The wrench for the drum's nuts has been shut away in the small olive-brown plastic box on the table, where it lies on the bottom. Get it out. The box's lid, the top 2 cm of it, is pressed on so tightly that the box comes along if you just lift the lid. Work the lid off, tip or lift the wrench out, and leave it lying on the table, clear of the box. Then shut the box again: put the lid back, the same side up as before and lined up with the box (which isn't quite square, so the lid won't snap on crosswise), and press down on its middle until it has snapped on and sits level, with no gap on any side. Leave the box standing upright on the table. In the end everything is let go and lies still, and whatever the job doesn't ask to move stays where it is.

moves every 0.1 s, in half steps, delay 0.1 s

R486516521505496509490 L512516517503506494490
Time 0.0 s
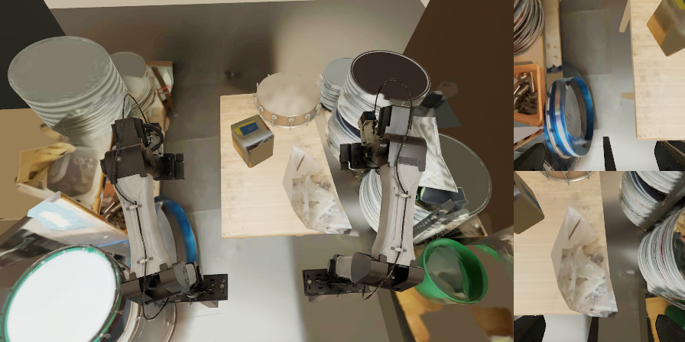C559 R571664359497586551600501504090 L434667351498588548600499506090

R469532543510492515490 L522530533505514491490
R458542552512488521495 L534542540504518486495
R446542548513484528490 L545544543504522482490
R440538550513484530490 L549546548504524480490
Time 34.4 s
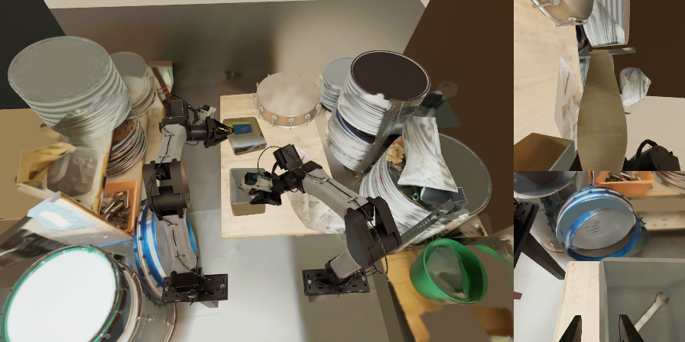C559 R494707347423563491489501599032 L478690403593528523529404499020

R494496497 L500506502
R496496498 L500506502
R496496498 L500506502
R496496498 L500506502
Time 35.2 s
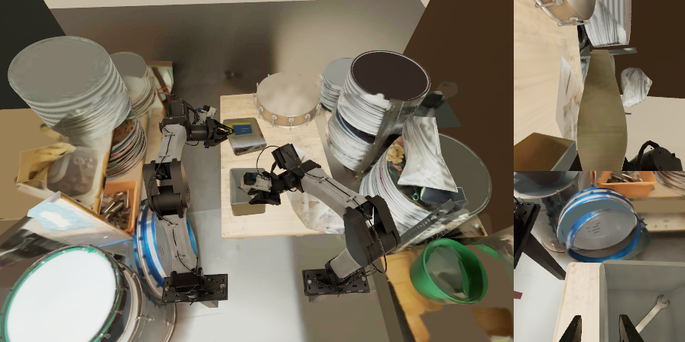C559 R493706347423562490488501599032 L478691404593528523529404499020

hold
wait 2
R496524500
R494548501500502500500
R498568498498502498495
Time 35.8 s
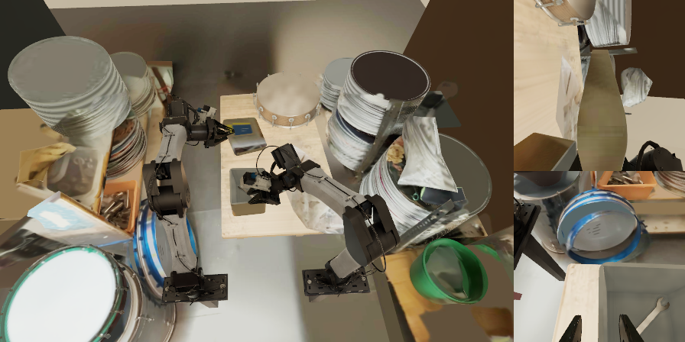C559 R491707349421561491487497599032 L478691404593529523529404499020

R508584485491504495495
R510572485491504493485
R510554487491504493488
R509536489493504495478
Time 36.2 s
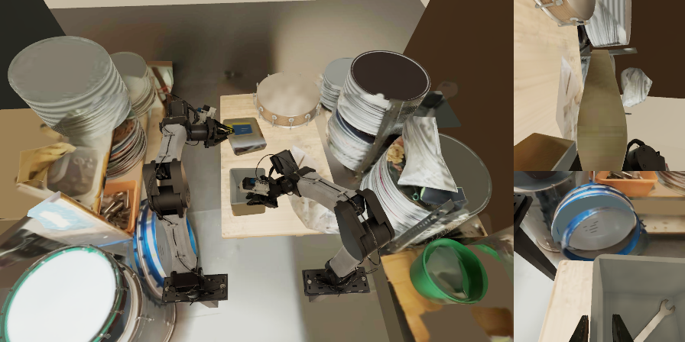C559 R491715348421561490486499599011 L478691404593528523529404499020

R511528491493504495483
R513528493494506495494
R513528493494506495494
R513528491493504493494
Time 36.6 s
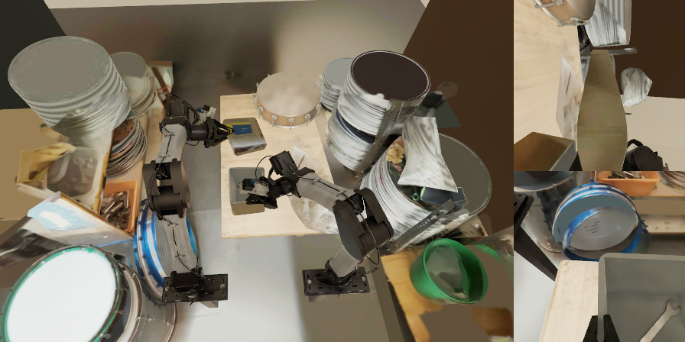C559 R491716348421560490486498599006 L478691404593528523529404499020

R513528491493504493494
R513528491495504493494
R515492494482514496494
R519456496470524499494
R520438500460532501494
R521426506455540507494
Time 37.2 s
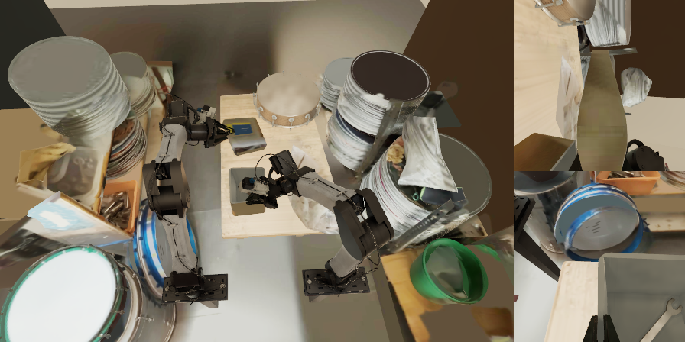C559 R492713346422561488491507599006 L478691404593528523529404499020

R522426515454542511494
R524426517454544513494
R526426519456544513494
R528426519456542515494
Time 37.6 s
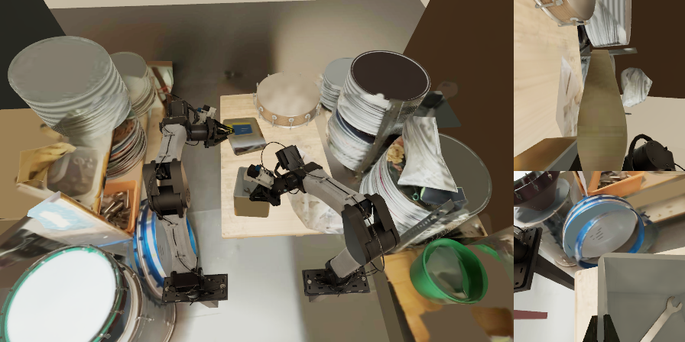C559 R495706348418557490509529595006 L478691404593529523529404499020

R528426519456542515494
R528426519458540517494
R528428519458538517494
R530428520458538519494
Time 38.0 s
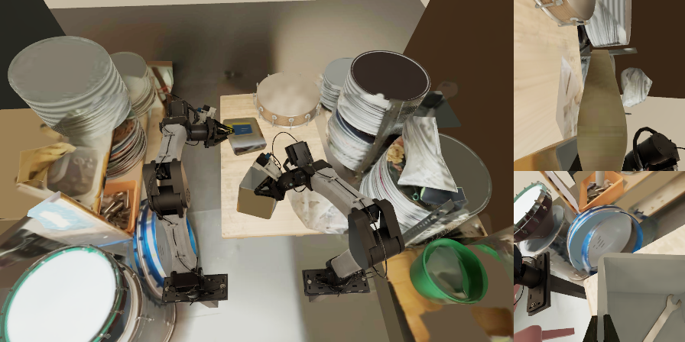C559 R499701351415552495525550583006 L478691404593529523529404499020

R530430518457536521494
R530428516459536522494
R530430516459534524494
R531430514459532526494
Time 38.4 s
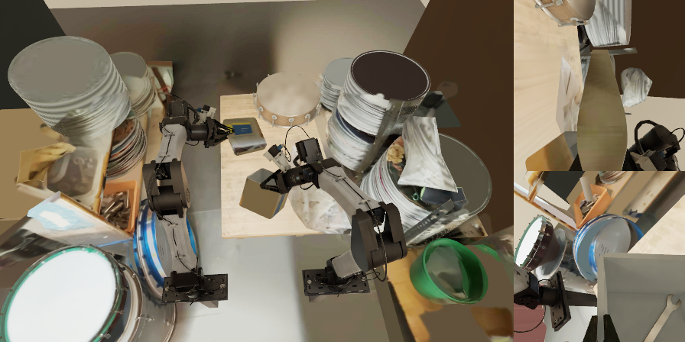C559 R504698355412548501538568563006 L478691404593529523529404499020

R529432511461530528494
R529434509460528530494
R530436505462528532494
R530440503462526532494
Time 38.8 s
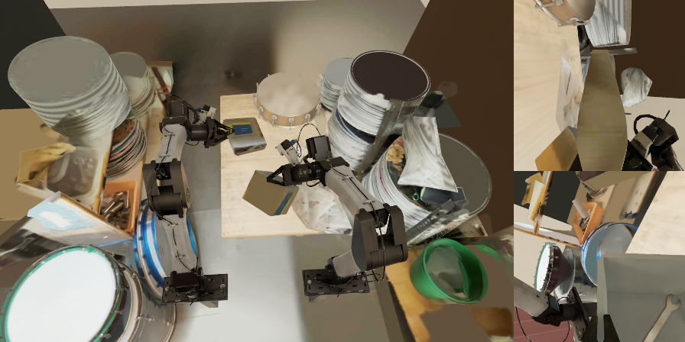C559 R509695360410543508543582539006 L478691404593529523529404499020

R528448497458524533494
R527456495456522533494
R529462495456520535494
R529464495456518535494
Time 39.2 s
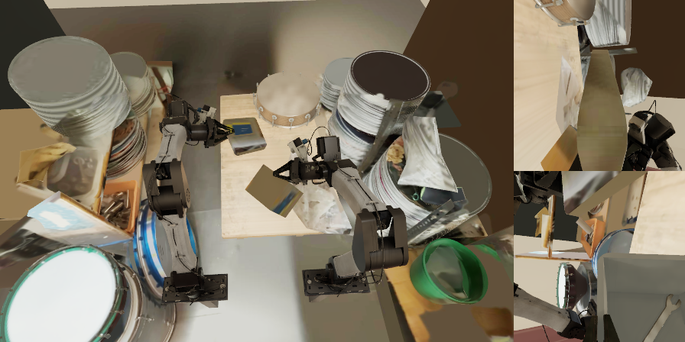C559 R514694364408537515540591515006 L478691404593529523529404499020

R527466495454516537494
R525472493451516539494
R525478493449514539494
R525482491443512538494
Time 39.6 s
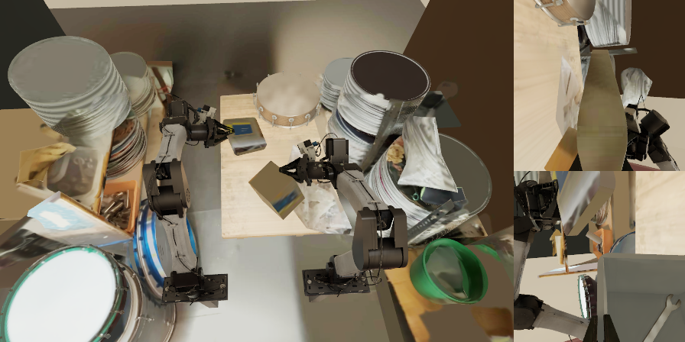C559 R519694367407530521529595493006 L478691404593529523529404499020

R523484491441508540494
R523488493441508540494
R521490490441506540494
R519490488439504539494
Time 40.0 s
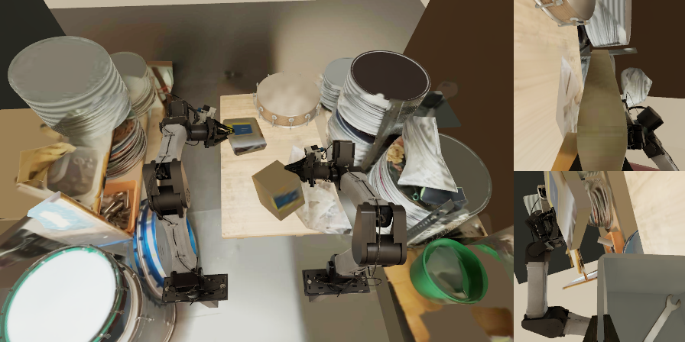C559 R524695370406524524516594469006 L478691404593529523529404499020

R518490486437504537494
R516494484436506535494
R514498483438508531494
R514502483436510529494
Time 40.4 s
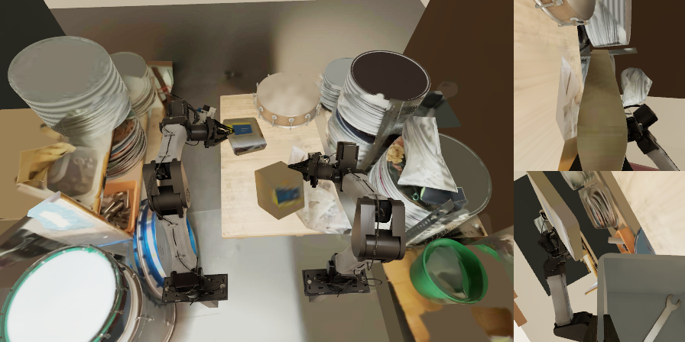C559 R527697372406520527502583444006 L478691404593529523529404499020

R512510483435514525494
R510512483437516523494
R508508485450512518494
R508504487458510515494
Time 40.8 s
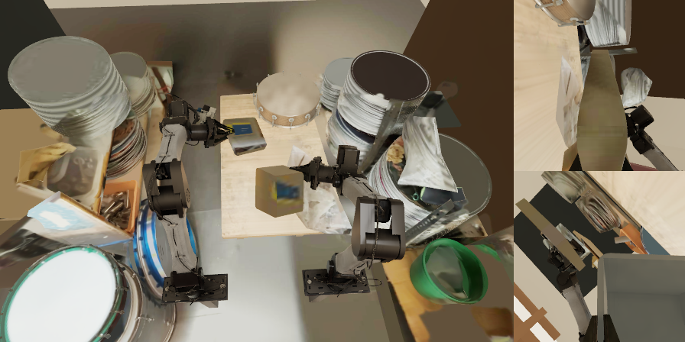C559 R527701371407521529493569428006 L478691404593529523529404499020

R508502487468510514494
R506506487470510513494
R506510485468510513494
R506506487470508513494
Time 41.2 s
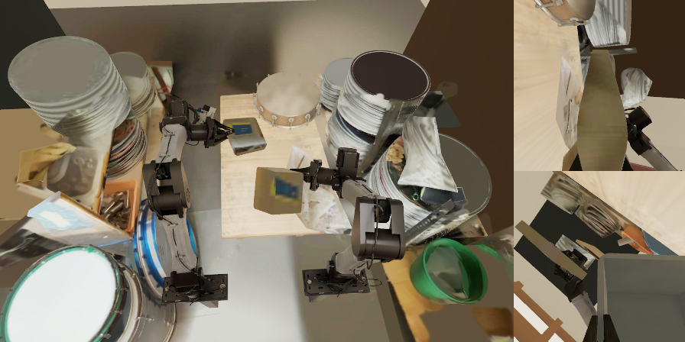C559 R528704372408524532487559420006 L478691404593529523529404499020

R504500486477506511494
R502494486483502512494
R502492484489500511494
R502490484491498511494
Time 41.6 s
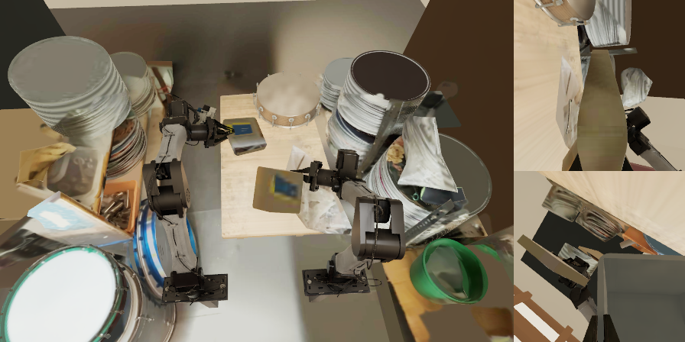C559 R528705372409525533485554418006 L478691404593529523529404499020

R500490484491498511494
R500490484493498511494
R500490484493498511494
R500490484491498511494
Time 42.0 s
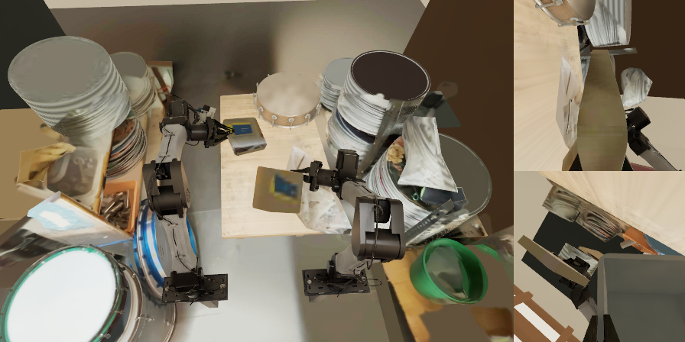C559 R528705372409525534484555418006 L478691404593529523529404499020

R500490482491498511494
R500490484491498511494
R500490484491498511494
R500490484493498511494
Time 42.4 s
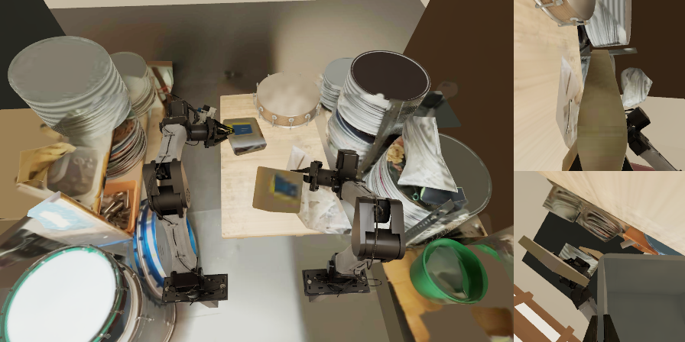C559 R528705372409525534484554417006 L478691404593529523529404499020

R500490482493498511494
R500490482493498511494
R500490482491498511494
R500488484493496509494
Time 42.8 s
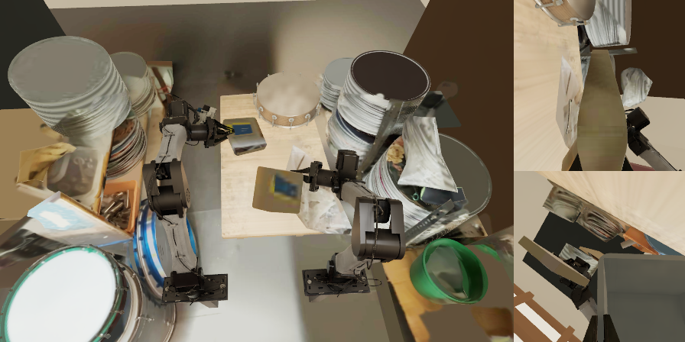C559 R528705372409525534484554417006 L478691404593529523529404499020

R500488484493496509494
R500486484495496509494
R501484488497496510494
R501484488497498510494
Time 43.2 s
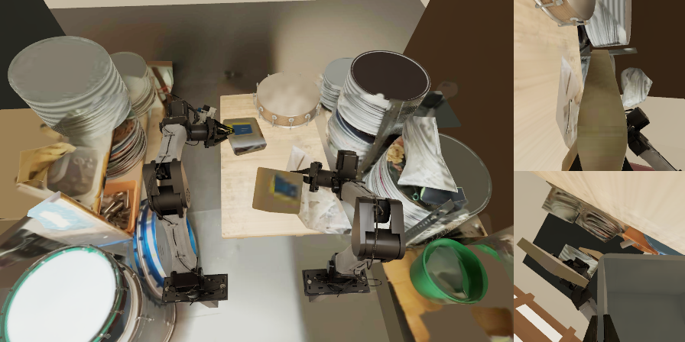C559 R528706371409526533484552416006 L478691404593529523529404499020

R501468488510496499494
R500454486523496491494
R499436490540490484494
R498412498558486482494
R492410497562478483494
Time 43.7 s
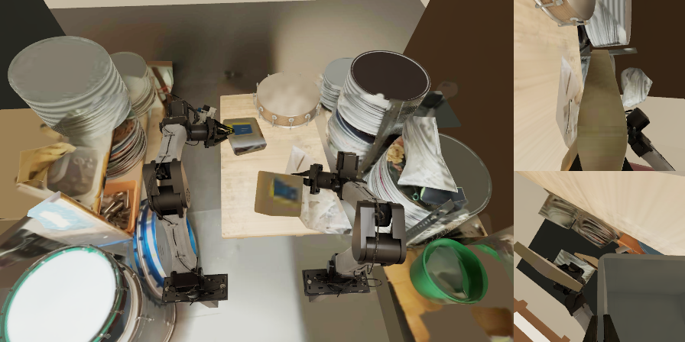C559 R529704370412532534492561421006 L478691404593529523529404499020

R489416493563476481494
R483424490564472483494
R481426488566472483494
R479428486564470485494
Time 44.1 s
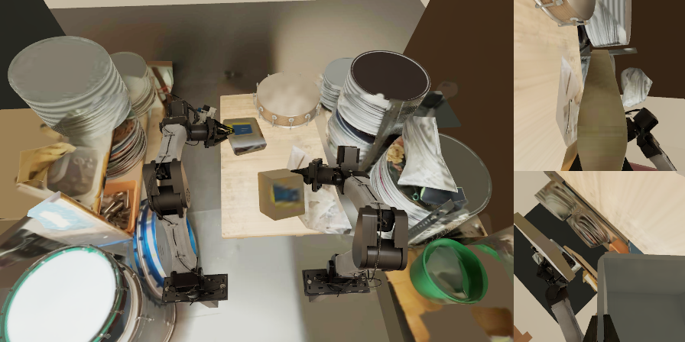C559 R528700369412536532508576435006 L478691404593529523529404499020

R478428483562470485494
R478426483564468487494
R478426481564468487494
R476426479564466489494
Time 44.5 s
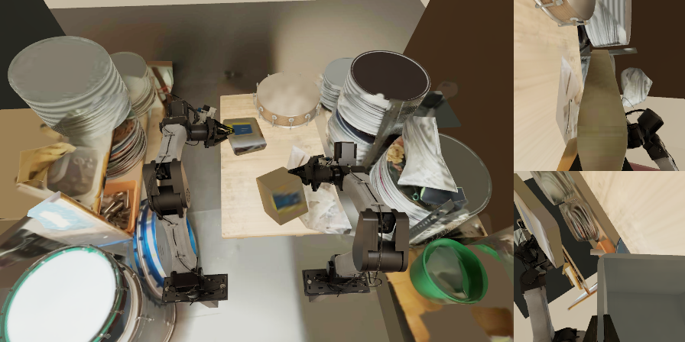C559 R525698367412540527525585455006 L478691404593529523529404499020

R472426479564464489494
R470424478563464491494
R470426478563464491494
R472428477563464493494
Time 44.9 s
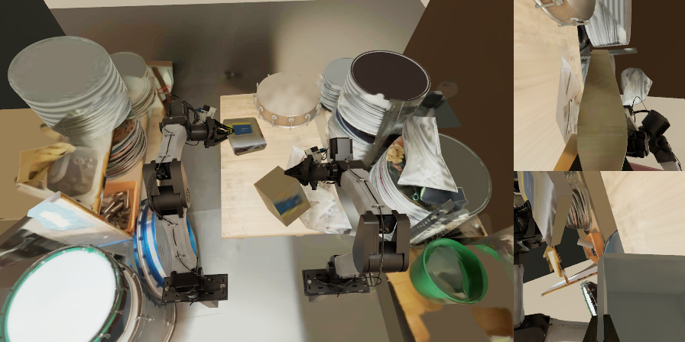C559 R522695364412544520540589479006 L478691404593529523529404499020

R471430475563462493494
R471434475563462495494
R469436474561460497494
R471442475561460497494
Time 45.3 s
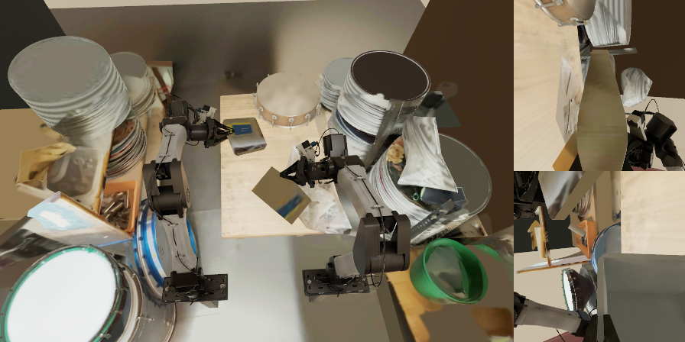C559 R517692360413547512549587510006 L478691404593529523529404499020

R468446476561460499494
R468454478560458501494
R470460477556458500494
R470466477554458502494
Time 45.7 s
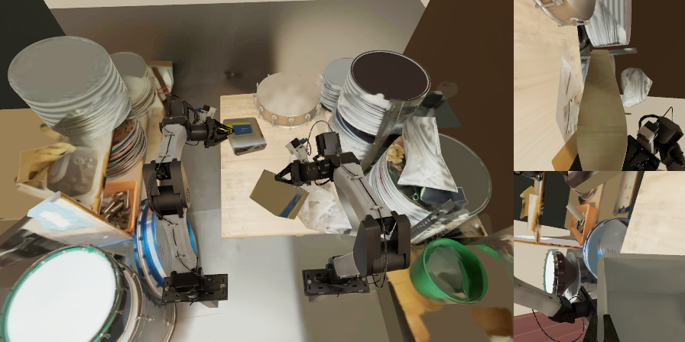C559 R513691356413550506548580535006 L478691404593529523530404499020

R468474480554458502494
R468480482554458502494
R468484480552458504494
R470484482552456504494
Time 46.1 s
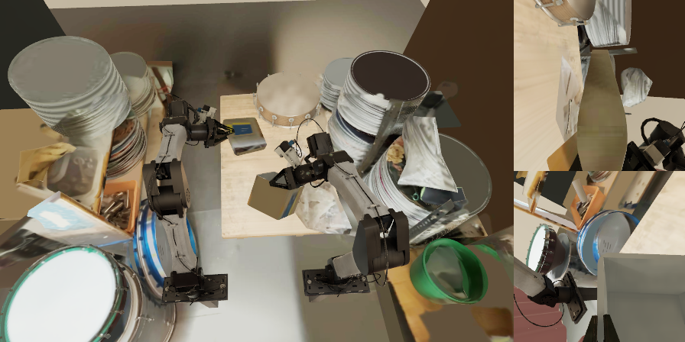C559 R509693352415553498541569560006 L478691404593529523530404499020

R470486482552456506494
R470490484551456508494
R470490484553456508494
R472494483551454510494
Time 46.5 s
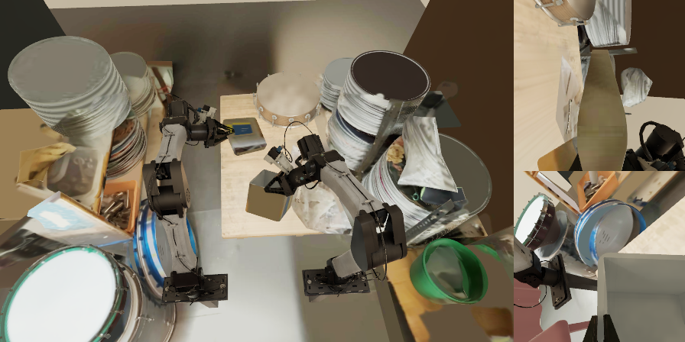C559 R505696349417556490527555579006 L478691404593529523529404499020

R472498483551454510494
R474502485551454512494
R474504485551454512494
R473506487549454514494
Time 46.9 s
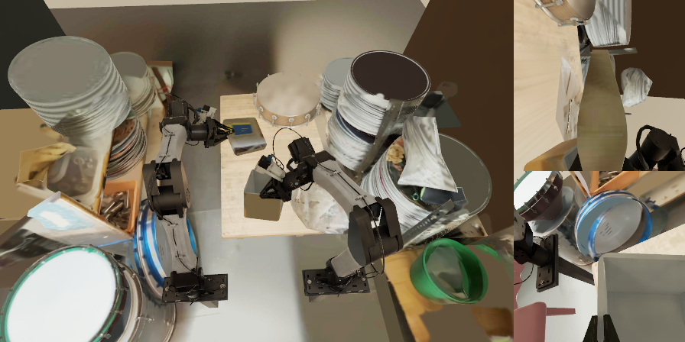C559 R502701345421559482508538592006 L478691404593529523529404499020

R475510487549452514494
R477514487549452516494
R479516490550452518494
R481522492550452518494
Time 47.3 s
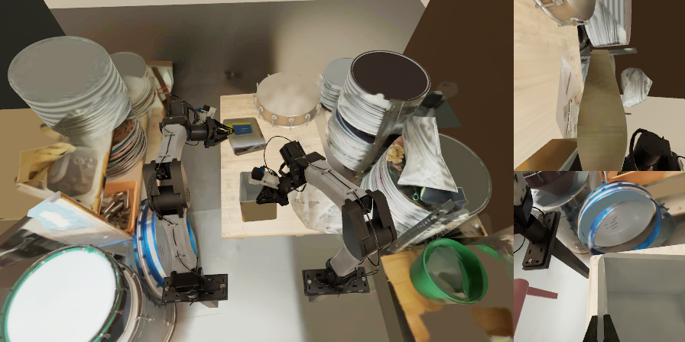C559 R499708343426562475483519597006 L478691404593529523530404499020

R483530492550452520494
R489538493536466516494
R493542491524478515494
R497540490513488512494
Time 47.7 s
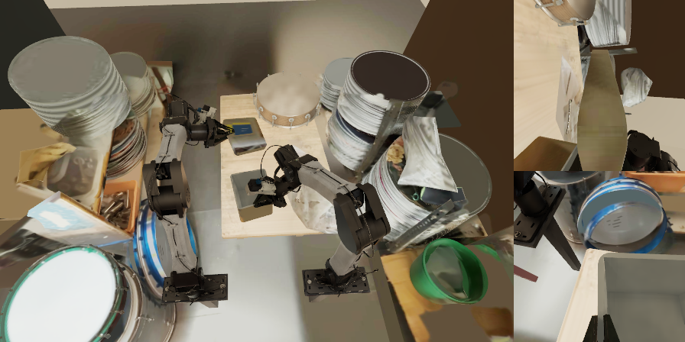C559 R497714343427563474469502595006 L478691404593529523530404499020

R497540488505492509494
R500534486499494506494
R504534486
R508534485498496498524
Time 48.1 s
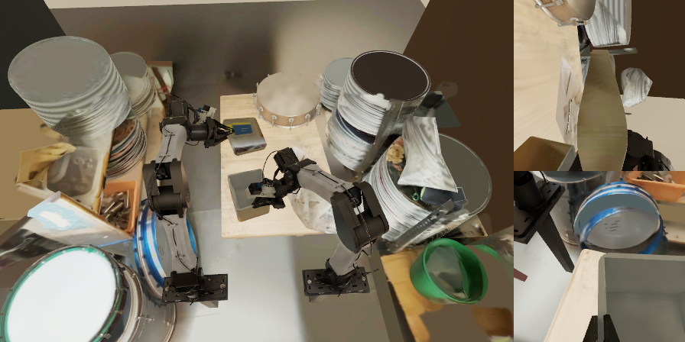C559 R496716344424560475467497594006 L478691404593529523530404499020

R508536485496496498524
R510534485496498496516
R510528487496500496500
R512528485495500493500
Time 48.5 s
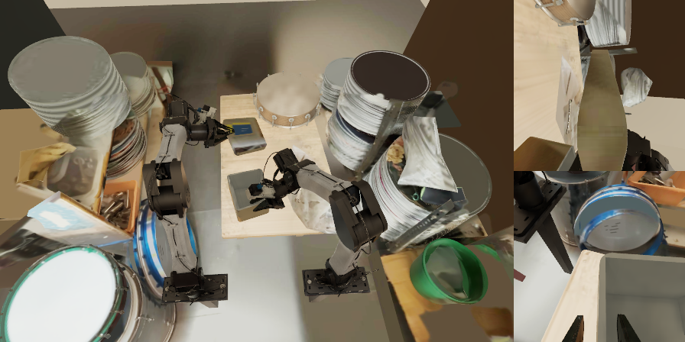C559 R495716344424559474465496594029 L478691404593529523530404499020

R512530485495500493500
R512498485495500493500 L503504470498502500490
R512468485495502493500 L507508442496504498490
R509452491 L508508428494504497490
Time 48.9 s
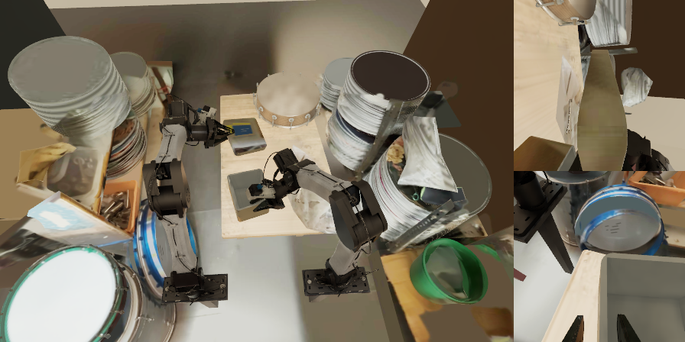C559 R496716342425560471465501594029 L478694401593529521529404503020

R507428507505510491500 L509488417
R509412511506520483500 L510472409506506497490
R511420511504524480500 L509468419508506497490
R512424517503530476494 L511476419508506497490
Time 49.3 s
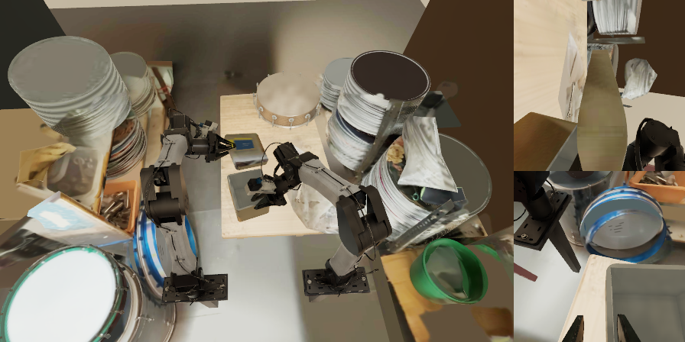C559 R497704342427563475469502595029 L480696389594530518529405508020

R514430520499534474494 L512486413507506495490
R514440522499534476500 L511486419505506494490
R510446533501536476489 L511484419507506495490
R507456541500536478489 L511486421507506493490
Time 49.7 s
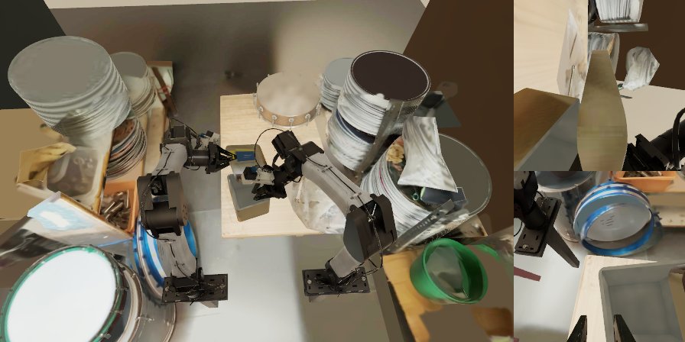C559 R497694345432571483482507598018 L481697378594530516529405509020

R505464543500536480495 L511486423505506493490
R506484533498530484500 L507484442507504493490
R506498533496528483487 L505488452509502495490
R504504533496524483487 L505492456507502495490
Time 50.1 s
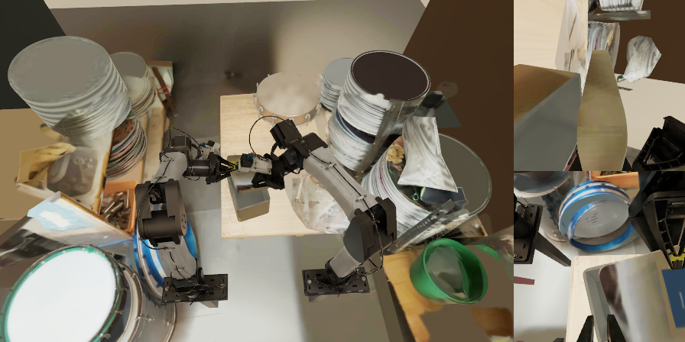C559 R497688350434575493495506600001 L482698369595529513527404511020

R502502534496524485500 L505494458507502495490
R503500528497522488500 L504492464507502495490
R503500525497520490500 L504492468507502495490
R503500523497518490500 L503490470507502495490
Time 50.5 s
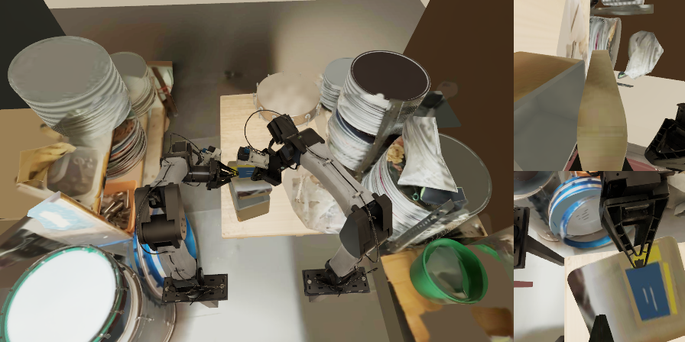C559 R496686355437578497503506600000 L483700365595529512527404511020

R503502523497516492500 L504490468507502495490
R503504523499516492500 L504490468507502493490
R506502521499514492500 L503488470507500493490
R506502515499512492500 L503486476507500495490
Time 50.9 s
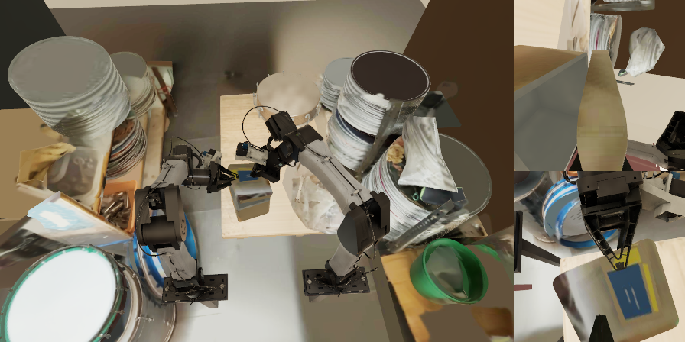C559 R495686357439579500508507599000 L483702362595528511526404511020

R505504511499510494500 L502484482507500495490
R505508507499508494500 L502482486507500495490
R505506507499506494500 L501482488507500495490
R505506507500506496500 L501482488507500495490
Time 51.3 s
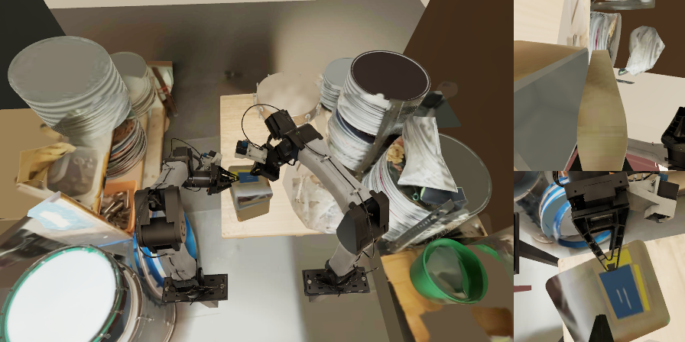C559 R495686358439579500510507599000 L483701361595528511526404511020

R505506507500506496500 L501484488507500495490
R506506505500506496500 L501484488506500497490
R506506505500506496500 L501484488506500497490
R506506505500506496500 L501484488506500497490
R506506505500506496500 L501484488506500497490
R506506505500506496500 L499484488506500497490
R506506505500504496500 L501486488504500496490
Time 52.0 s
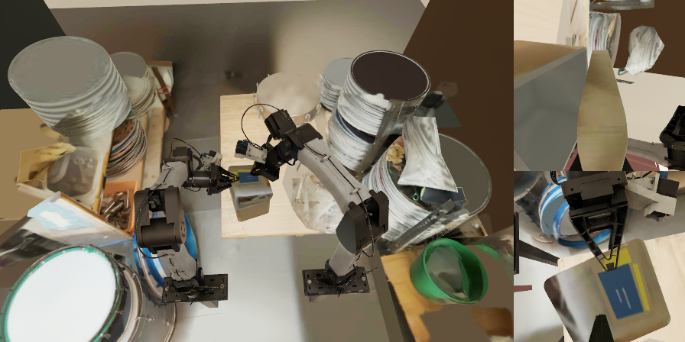C559 R496686358440580501511507599000 L484700361596527512526404510020

R504506502 L501492492
R504504502 L501496492
L501496494
L501498494
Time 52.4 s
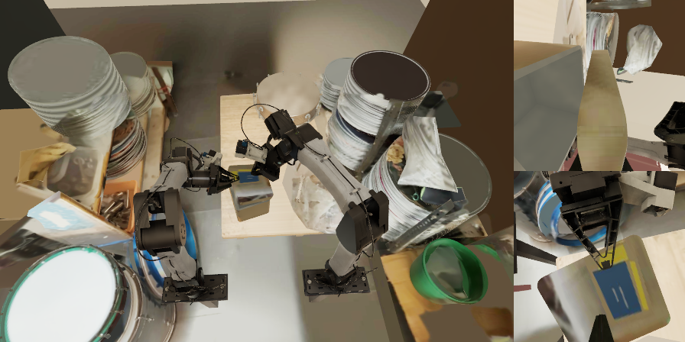C559 R496686358441581501512507599000 L484700360596527512526404509020

L499496494
L499498494
L501496494
L501496494
L501498494
L501498494
L501496494
L496506500503500492490
L491514507503502488490
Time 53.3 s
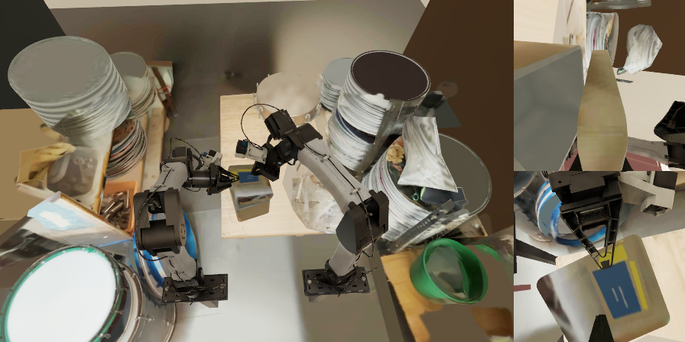C559 R496686358441581502512507599000 L484700360596526512525404508020

L493522505503504488490
L493532511505502489490
L492524515511500491490
L493522511509500491490
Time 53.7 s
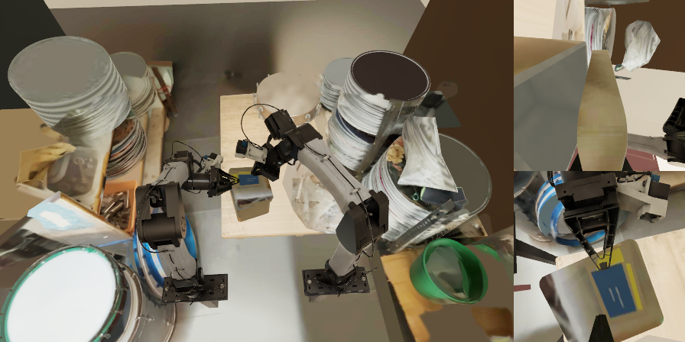C559 R496686358441581502512507599000 L484703360597522510521402506020

L493524507505500493490
L493524505501498494490
R496516502499512494500 L493516505500498496514
R494528503498522486500 L494514501496498496511
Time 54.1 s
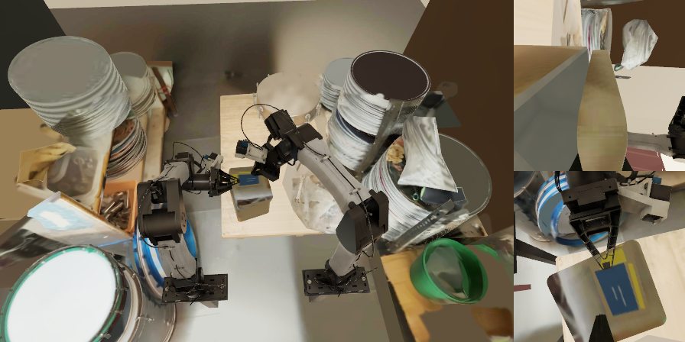C559 R496687359441581503513506599000 L484705361598520510520402502021

R494536501494532479500 L492516501494498495511
R494536503494536479500 L488518501496498498500
R497538508495540477500 L474518497
R499542508495542475500 L462516496
